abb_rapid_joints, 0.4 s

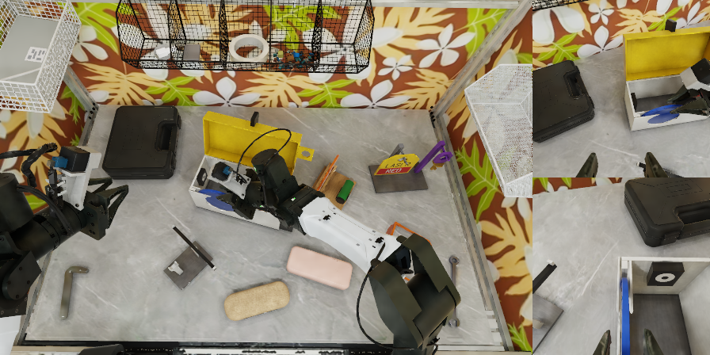R joints 38 116 80 -2 -29 -22, 379 96 134, 24 81 -53, 96 -28 2, 26. L joints 7 59 67 -44 27 18, 307 266 318, 78 -36 -51, -42 -91 1, 34. Camera 66 -2 834, 46 -1 -89, 1 -100 1
T_ROB_R: MoveAbsJ [37.7,116.1,80.4,-2.0,-29.1,-21.8], vmax, fine, tool0;
T_ROB_R: g_MoveTo 25.7;
T_ROB_L: MoveAbsJ [7.1,59.0,67.3,-43.7,26.9,17.8], vmax, fine, tool0;
T_ROB_L: g_MoveTo 34.3;

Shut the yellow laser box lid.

T_ROB_R: MoveAbsJ [37.6,115.3,81.8,-5.3,-29.2,-21.8], vmax, fine, tool0;
T_ROB_R: g_MoveTo 26.4;
